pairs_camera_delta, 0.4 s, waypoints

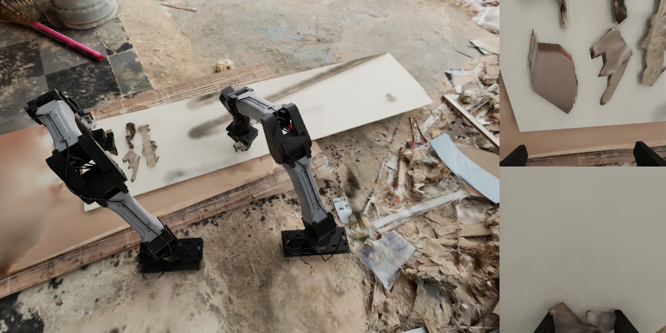R -26 -90 1042, 1 48 88, 81 51 -29, 49. L -480 -33 869, 2 47 88, 95 -28 13, 90. Camera 891, -1 -47 -88

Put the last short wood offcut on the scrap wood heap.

R: position x=+0 y=-31 z=-59 rotation rx=+0.2 ry=+0.3 rz=-0.2 grip=-5 | L: position x=+0 y=+0 z=+0 grip=-1
